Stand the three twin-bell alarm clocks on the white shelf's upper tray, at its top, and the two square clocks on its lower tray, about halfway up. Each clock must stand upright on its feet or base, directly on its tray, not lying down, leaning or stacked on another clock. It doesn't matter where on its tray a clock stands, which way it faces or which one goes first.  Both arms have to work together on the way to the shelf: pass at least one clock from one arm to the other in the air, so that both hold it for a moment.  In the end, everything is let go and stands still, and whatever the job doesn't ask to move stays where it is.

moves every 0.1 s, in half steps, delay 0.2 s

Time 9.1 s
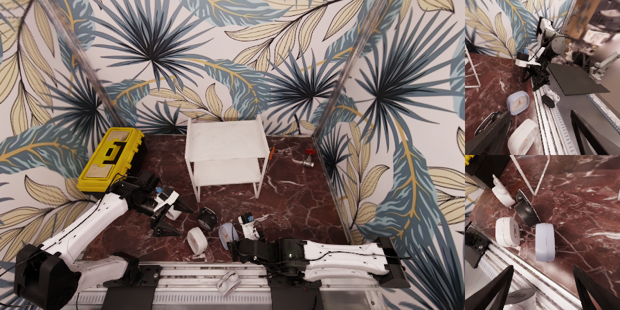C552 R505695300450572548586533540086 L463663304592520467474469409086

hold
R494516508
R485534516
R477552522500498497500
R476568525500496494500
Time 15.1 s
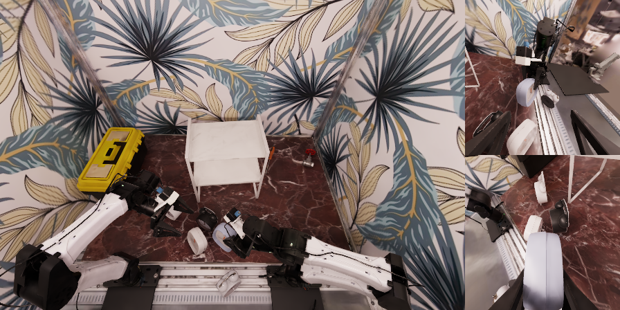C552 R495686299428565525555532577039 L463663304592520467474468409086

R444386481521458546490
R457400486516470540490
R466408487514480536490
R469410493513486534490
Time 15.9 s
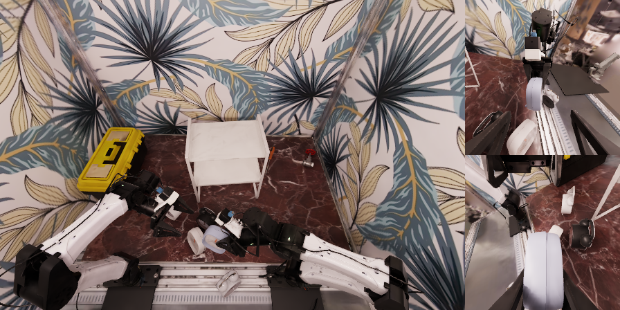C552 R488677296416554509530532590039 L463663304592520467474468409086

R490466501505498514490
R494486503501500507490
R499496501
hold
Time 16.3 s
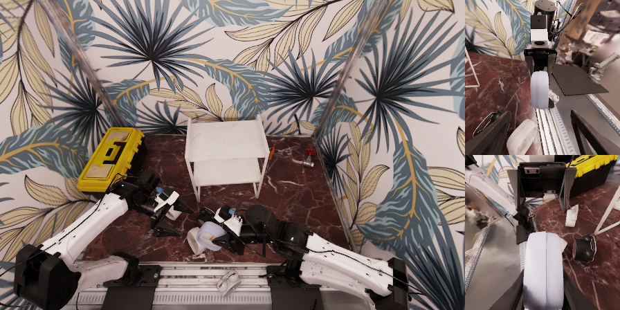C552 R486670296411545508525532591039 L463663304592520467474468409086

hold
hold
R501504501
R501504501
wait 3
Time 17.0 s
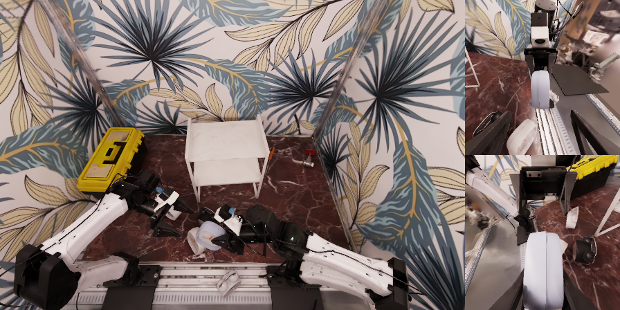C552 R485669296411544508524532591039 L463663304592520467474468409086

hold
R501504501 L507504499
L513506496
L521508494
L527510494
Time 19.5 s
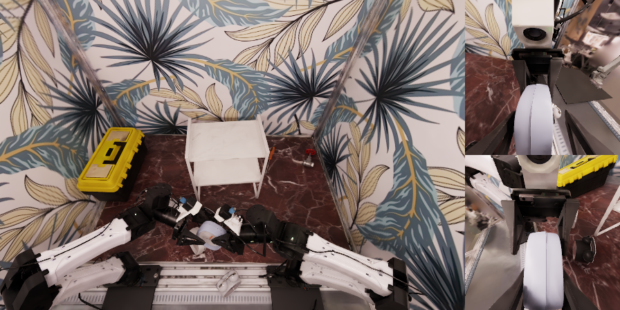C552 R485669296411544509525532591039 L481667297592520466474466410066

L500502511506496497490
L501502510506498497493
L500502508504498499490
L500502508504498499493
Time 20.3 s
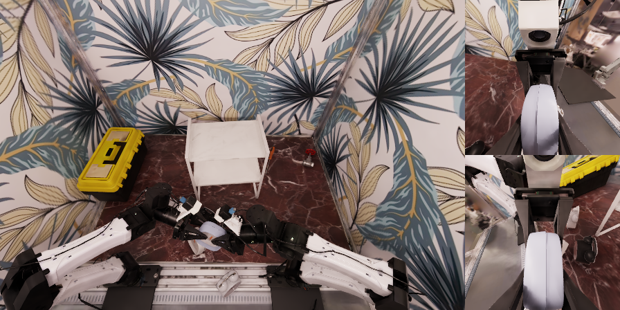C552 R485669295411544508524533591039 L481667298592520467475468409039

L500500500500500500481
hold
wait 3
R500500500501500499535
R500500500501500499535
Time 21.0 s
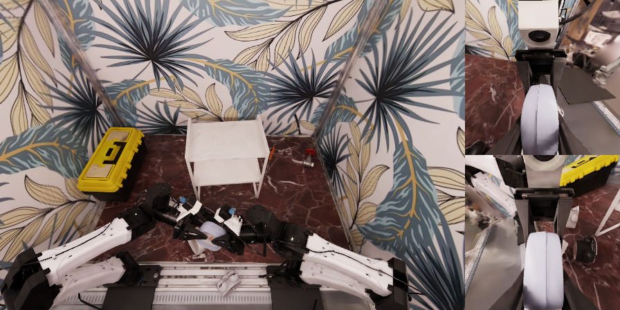C552 R485669295411544508524533591039 L481667298593520467475468409039

R500500500500500500525
hold
hold
hold
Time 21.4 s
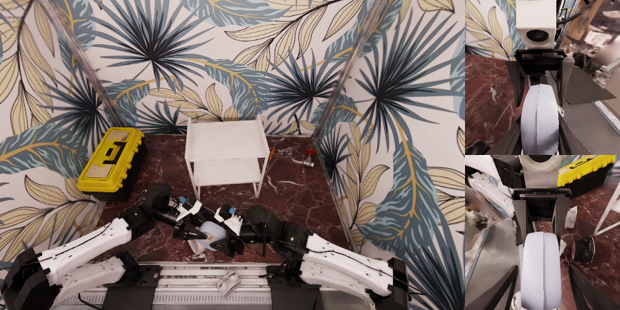C552 R486670296411545510526532591072 L481667298593520468475468409039

R513492496
R528484495
R548478493 L477488513499492496490
R560472491500496497500 L455476525496484490490
R551484493502496496500 L435464536496478487490
R538500494503496494500 L431456534495478483490
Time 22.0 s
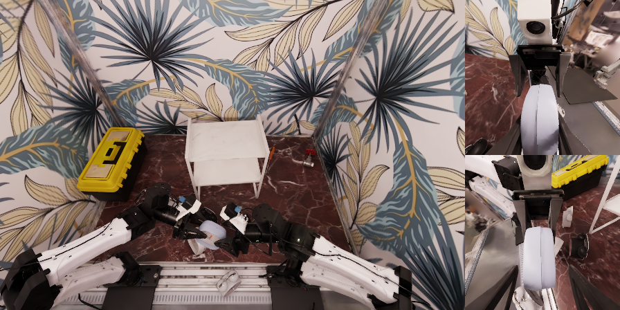C552 R492667297411544513529532590072 L478667301594519473480468407039

R527516494502494493500 L435458530495482483490
R512538508503498492500 L438468533493482484490
R499556520505502490500 L439468537495482486490
R491570528507506490500 L439466543498480486490
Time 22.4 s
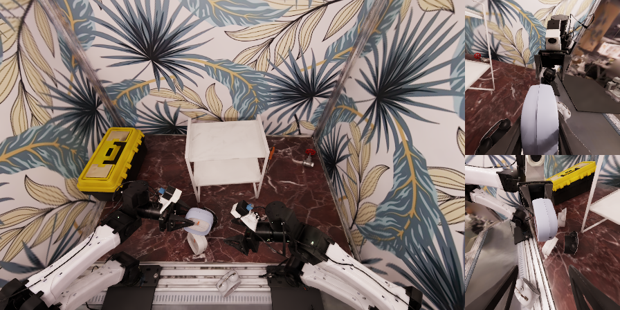C552 R497665299411543516531530590072 L468662309599512488492469405039

R491546525509504495500 L460472524500490489490
R485540533513508496500 L461474526502490490490
R477540540516510499500 L458474534502486493490
R474558546517512498500 L446474550502478493490
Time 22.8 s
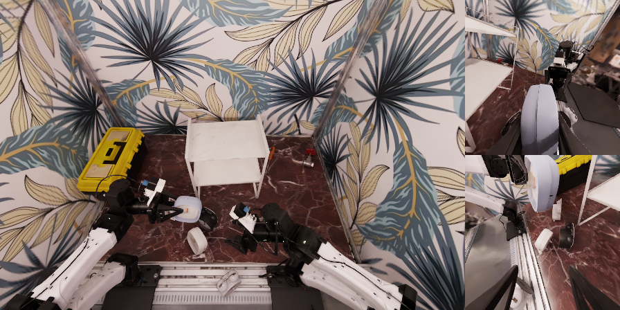C552 R497675302414548519535528590072 L458659317600505502504467406039

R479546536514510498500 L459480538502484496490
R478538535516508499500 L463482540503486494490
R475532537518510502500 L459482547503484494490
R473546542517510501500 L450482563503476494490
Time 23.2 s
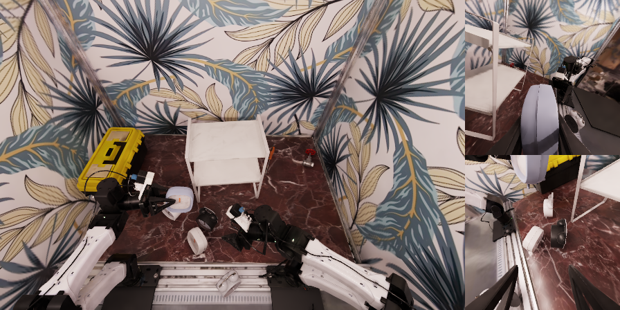C552 R495686307418551525542524588072 L450656325599503514514467407039

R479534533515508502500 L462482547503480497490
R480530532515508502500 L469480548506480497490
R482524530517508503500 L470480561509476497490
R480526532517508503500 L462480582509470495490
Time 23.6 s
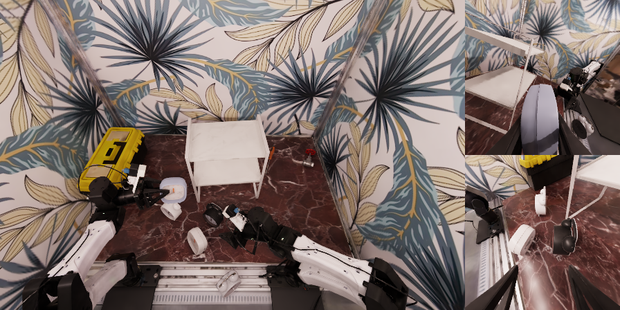C552 R493695312421553531547519586072 L443656334597501525524466409039

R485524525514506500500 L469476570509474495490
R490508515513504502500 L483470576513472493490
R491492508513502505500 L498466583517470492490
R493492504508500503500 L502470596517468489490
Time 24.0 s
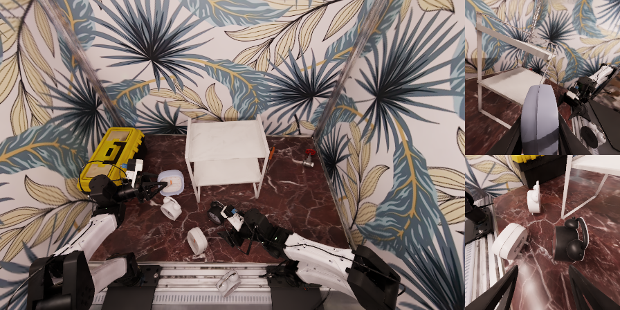C552 R491700315423552536550516585072 L439658344593499536533463413039

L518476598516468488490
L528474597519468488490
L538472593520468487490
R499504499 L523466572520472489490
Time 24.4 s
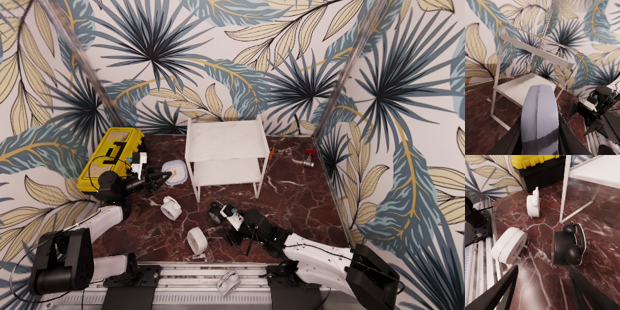C552 R490698316422550537550514585072 L442660356589496546541463417039

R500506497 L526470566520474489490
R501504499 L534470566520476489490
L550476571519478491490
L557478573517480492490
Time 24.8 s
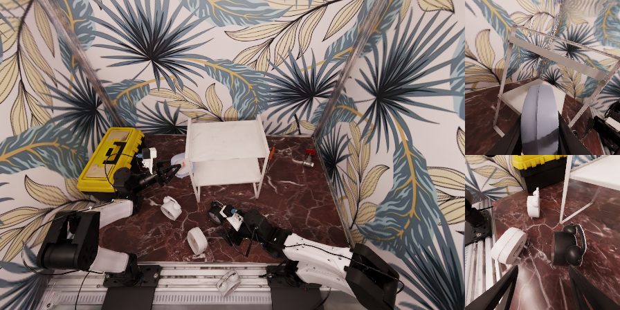C552 R490698315422550538550513586072 L448662365585492553547463420039

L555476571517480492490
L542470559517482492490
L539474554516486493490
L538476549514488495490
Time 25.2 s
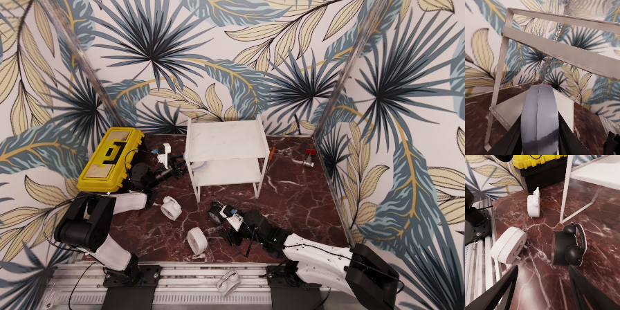C552 R490698315422550538549513586072 L460664375582489557550464421039

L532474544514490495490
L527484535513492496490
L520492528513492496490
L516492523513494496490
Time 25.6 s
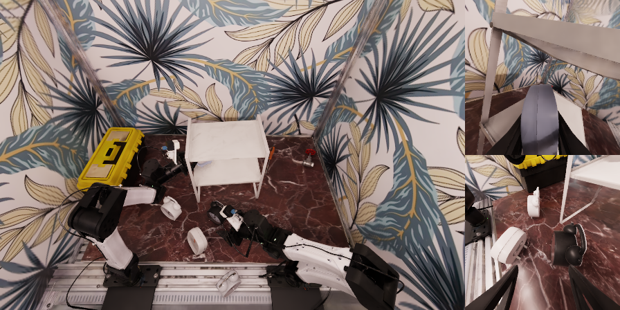C552 R490698315422550538549513586072 L465665380580488558552464422039

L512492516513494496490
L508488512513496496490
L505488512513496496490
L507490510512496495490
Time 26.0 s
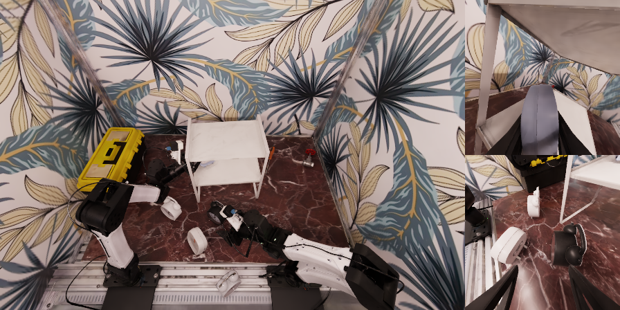C552 R490698315422550538549513586072 L467669382580489559553465423039

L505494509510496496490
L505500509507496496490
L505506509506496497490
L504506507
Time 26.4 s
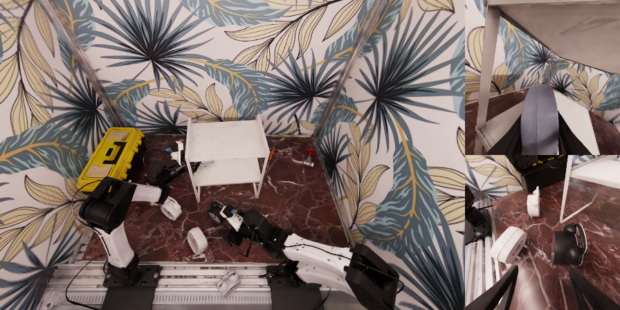C552 R490699315422550537550513586072 L467669382579486559553467422039

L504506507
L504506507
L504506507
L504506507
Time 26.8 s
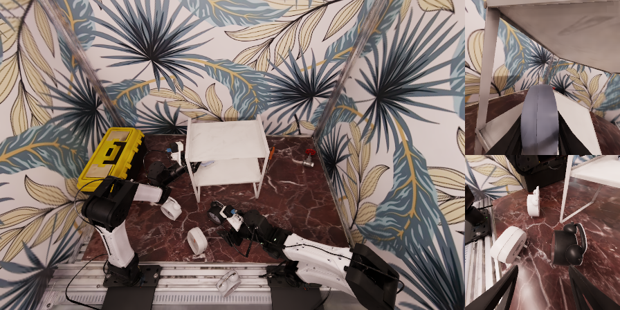C552 R490699315422550537550513586072 L467669382579484559552468421039

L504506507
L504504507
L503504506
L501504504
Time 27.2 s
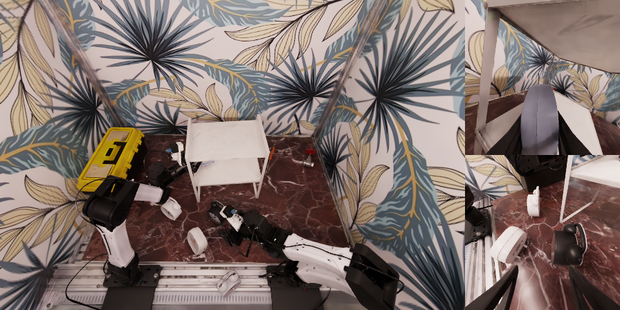C552 R490699315422550537550513586072 L467669383578483560553469421039

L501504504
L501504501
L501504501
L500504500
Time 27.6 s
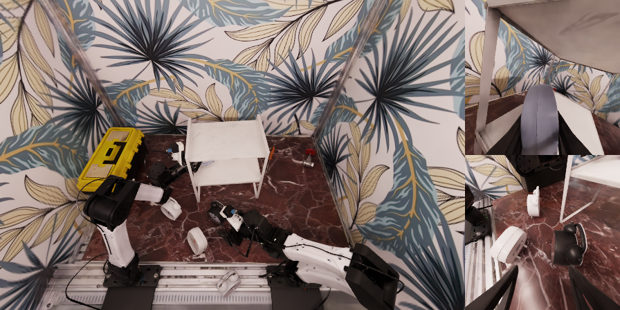C552 R490699315422550537550513586072 L468669383578483560554469422039

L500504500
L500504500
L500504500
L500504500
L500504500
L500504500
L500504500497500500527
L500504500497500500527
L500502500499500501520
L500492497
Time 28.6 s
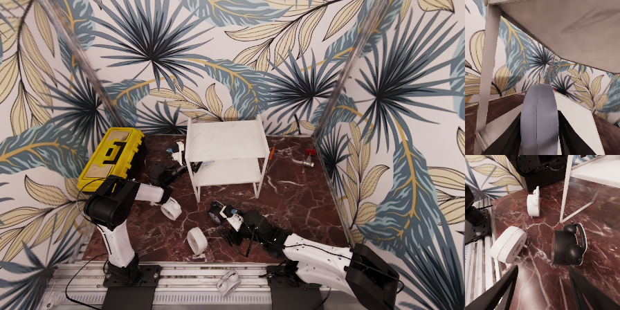C552 R490699315422550537550513586072 L468670383578484561554468422054

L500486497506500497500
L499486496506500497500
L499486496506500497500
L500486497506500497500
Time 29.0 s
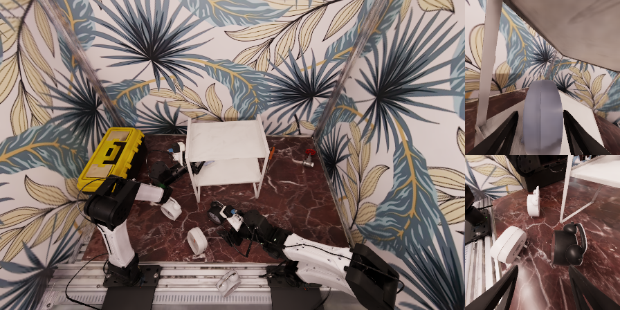C552 R490699315422550537550513586072 L468671384578486561554466423064

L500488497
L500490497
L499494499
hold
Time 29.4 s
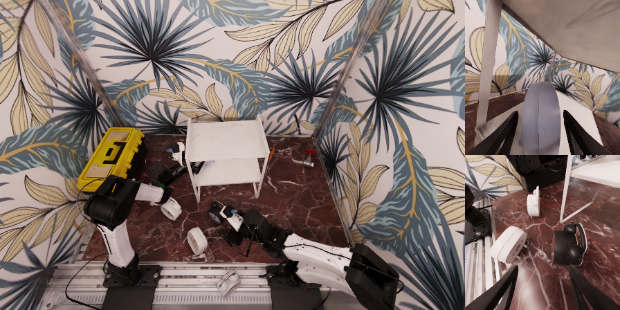C552 R490699315422550537550513586072 L468670383578484561554468422064

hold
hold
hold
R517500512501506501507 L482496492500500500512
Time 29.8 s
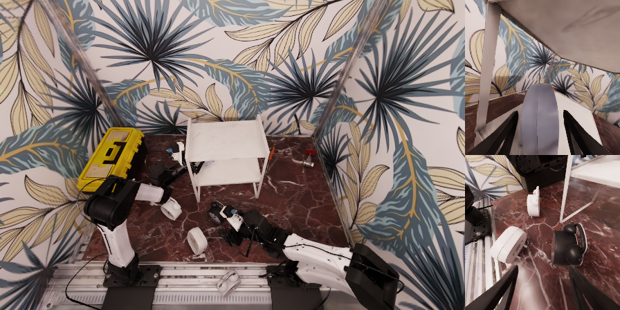C552 R490699315422550537550513586072 L468670383578484560554468422064

R535498522500512500507 L462490486500500500512
R554502532500518500509 L440482474499500501513
R563512526497518497506 L426466465501500499507
R549524509495510494500 L446462468
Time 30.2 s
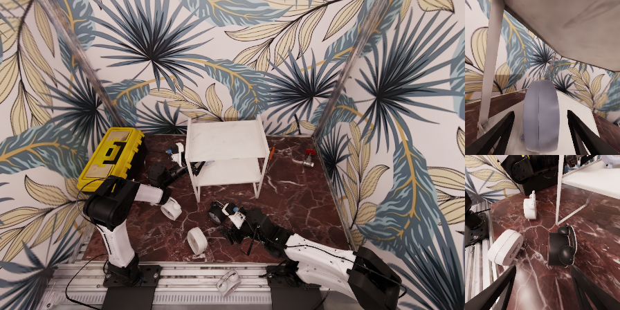C552 R493696319423548542554513583080 L465671382578485561554467423078

R526528495493502493500 L457468472501500501500
R509528486493496493500 L465478478498496504500
R502528485495494494500 L463482477496494504500
R503524486495494494500 L462484486497492506500
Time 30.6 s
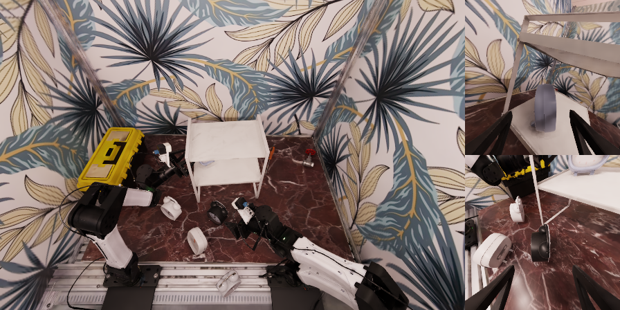C552 R500695323427547550561513578084 L456665378576483563556468424083

R502522487496494496500 L472496491494494505500
R500520489496494496500 L479502495493492507500
R502518490497496497500 L480502496493490507500
R500512494 L480498496494488508500
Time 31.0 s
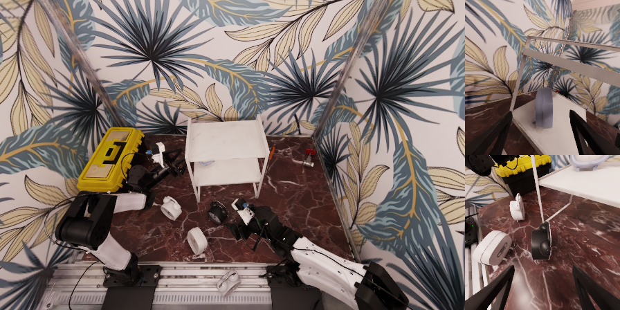C552 R500697322427548548560513579084 L451661376574484566559468426083

R500506497 L477496499494486508500
L476498501493484507500
L474502502491484508500
L479508501493488507500
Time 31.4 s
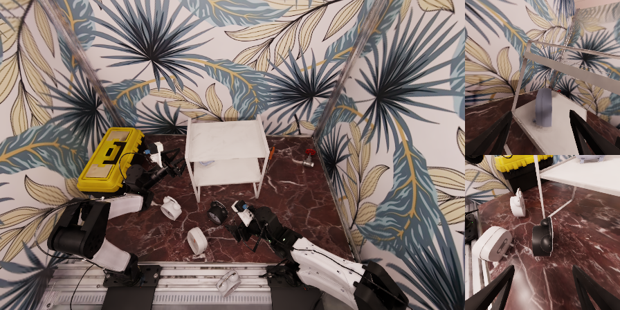C552 R500699321427550547560513579084 L450659375572486568562469428083

L483512502494490505500
L486516502494494505500
L489514502494496503500
L490510501496496504500
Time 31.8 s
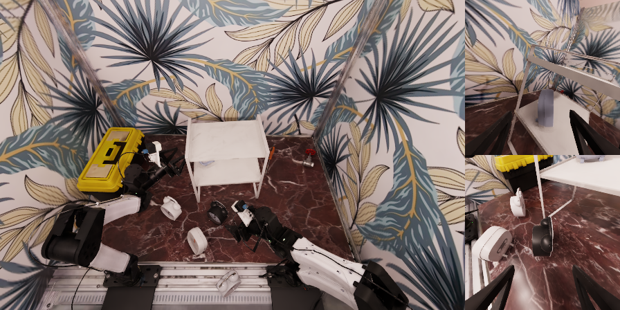C552 R500699321427550547560513579084 L449658375568488572566469432083

L490506501
L492504500
L494502500
hold
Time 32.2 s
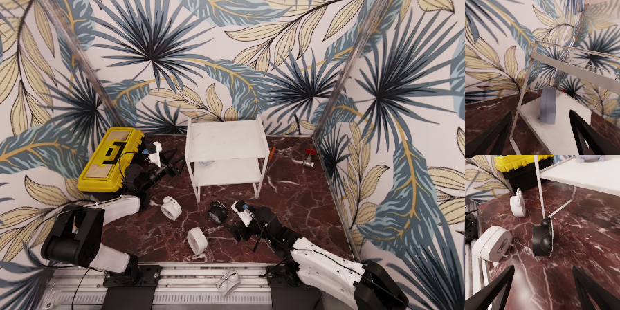C552 R500699321427550547560513579084 L448659375568490573567469433083

hold
hold
hold
hold
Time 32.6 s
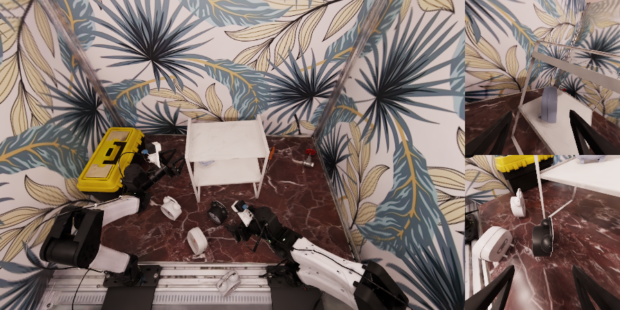C552 R500698321427549547560513579084 L447660375567491573568469434083

R483514508
R467530517499498499500
R452540528
R452538534
R458506534508504509500
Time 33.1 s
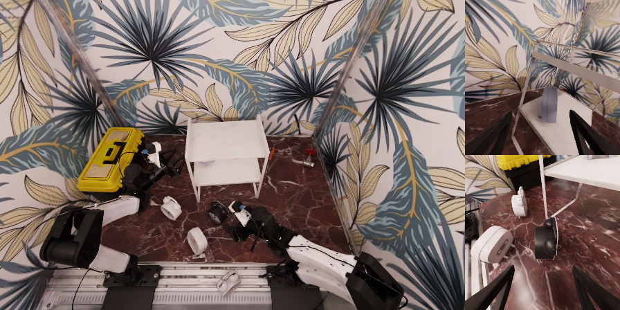C552 R497706321428554543558514580084 L447660375567491573568469434083

R456482538514504517500
R459478538512506516500
R462484535509506513500
R465482533510504510500
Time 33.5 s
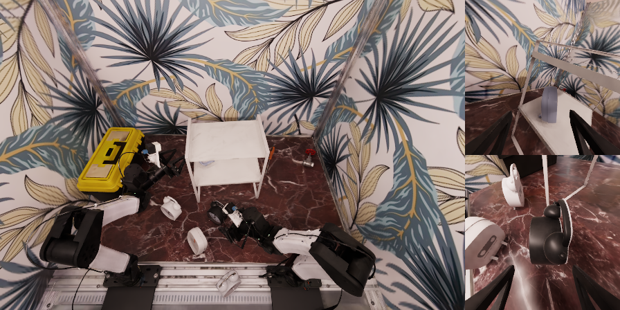C552 R492712323428555542557514581084 L447660375567491573568469434083

R471480530510504510500
R478480526508504509500
R479486522504504507500
R479490522503504506500
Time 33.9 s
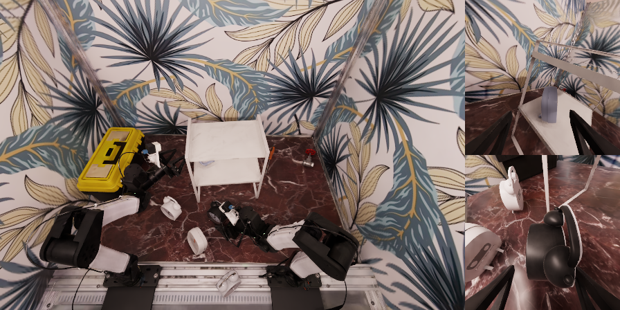C552 R489713326427552543557513581084 L447660375567491573568469434083

R479492522503504506500
R484492518504504504495
R487488515504504504495
R491486514504504504490
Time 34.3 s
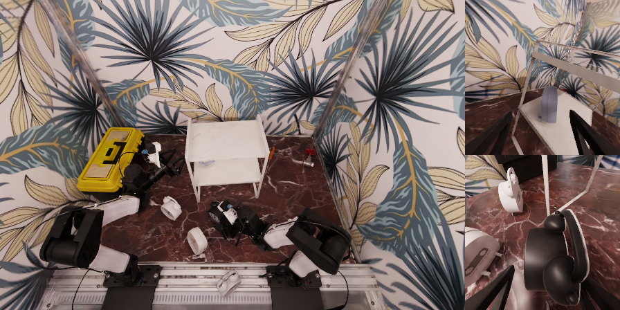C552 R487714327426552543557513581082 L447660375567491573568469434083

R494486514501504504493
R495486513501504504490
R495488513500504503494
R497486511500504503491
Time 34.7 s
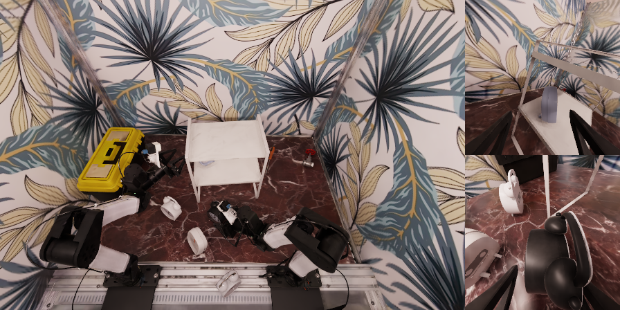C552 R486713327426551544557513581072 L447660375567491573568469434083

R497486511501506501493
R498486513501506501490
R497486511500504503493
R497486511500504503491
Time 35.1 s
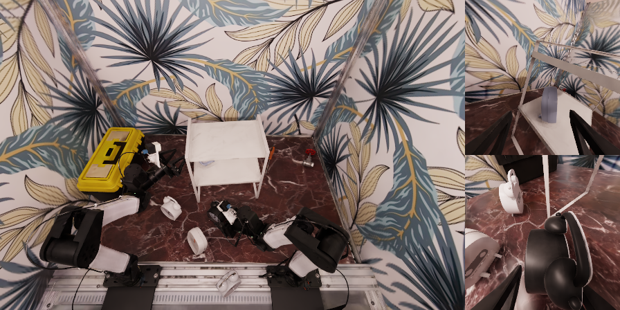C552 R486713327426551544557513581060 L447660375567491573568469434083

R497486511500504503494
R497486511500504503469
R498486510501504501472
R500490508501504501482
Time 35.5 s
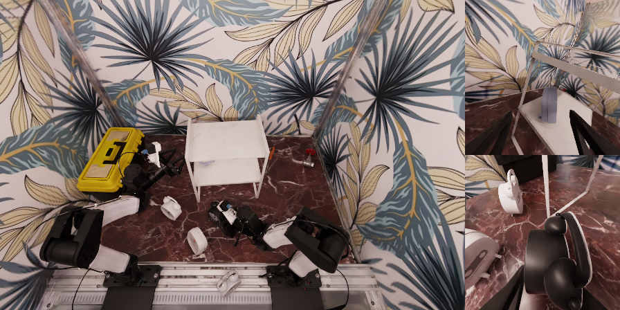C552 R486713328426551544558513581046 L447660375567491573568469434083

R498490507503502503482
R497490506503502503482
R497490506
R496492504
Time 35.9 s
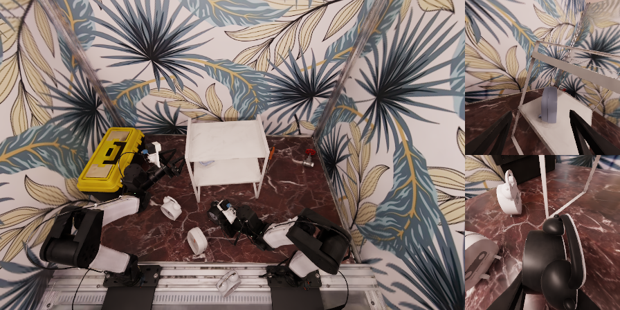C552 R487713328427552545559514580041 L447660375567491573568469434083

R497492503
R497494503
R497494503
R497494503
R499496501
R499496501
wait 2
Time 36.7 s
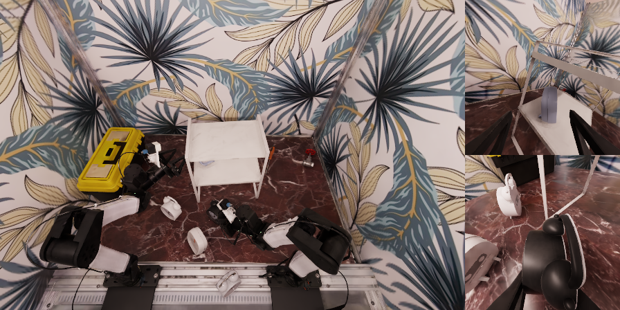C552 R486712329427551546559513580041 L447660375567491573568469434083

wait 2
R500482500
R500464500
R500434500
R504422499
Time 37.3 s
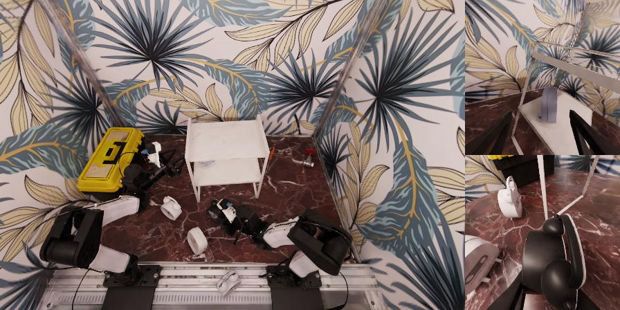C552 R486708329426548547559513580041 L447660375567491573568469434083

R513414496493504493490
R520416492489506488490
R530418488486510485490
R534418487484512485490
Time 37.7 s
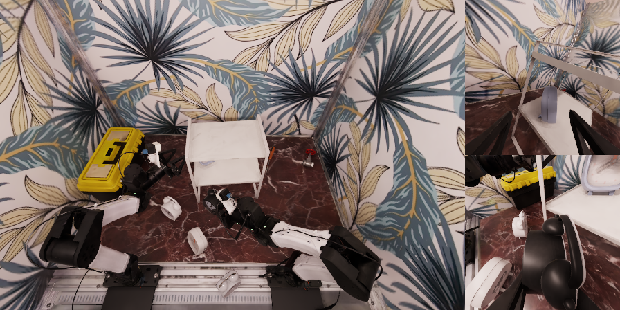C552 R484686331423540550559512580041 L447660375567491573568469434083

R539418486482514484490
R539418486482514484490
R540418487484516482490
R543416487485516484490
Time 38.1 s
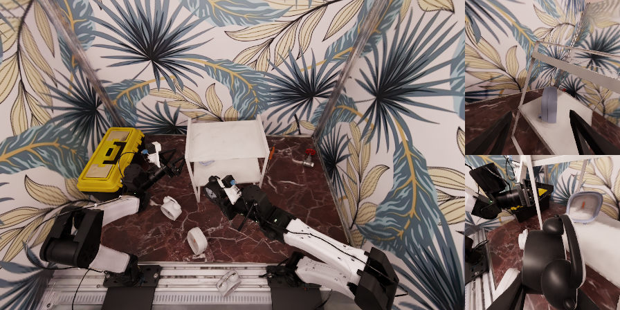C552 R487662332426538555563514576041 L447660375567491573568469434083

R546416493485518484490
R547412497484518485490
R548412507485520487490
R546422520485522484490
